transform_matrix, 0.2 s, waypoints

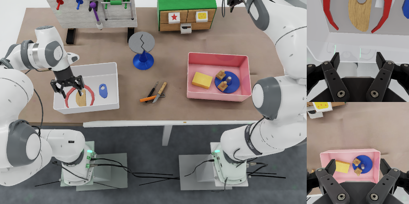R 547 -395 356, 6 -2 -100, -11 -99 2, 88. L 249 390 124, -46 -8 -88, 16 -99 1, 73. Camera -192 -12 1110, 38 1 -92, 0 -100 -1
right matrix: 0.992 -0.109 0.056 0.547 -0.108 -0.994 -0.022 -0.395 0.058 0.016 -0.998 0.356; gripper: 0.088
left matrix: 0.874 0.158 -0.460 0.249 0.137 -0.987 -0.080 0.390 -0.467 0.007 -0.884 0.124; gripper: 0.073

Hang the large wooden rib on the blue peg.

right matrix: 0.992 -0.109 0.056 0.547 -0.108 -0.994 -0.022 -0.395 0.059 0.016 -0.998 0.356
left matrix: 0.871 0.158 -0.465 0.259 0.137 -0.987 -0.077 0.390 -0.471 0.003 -0.882 0.098
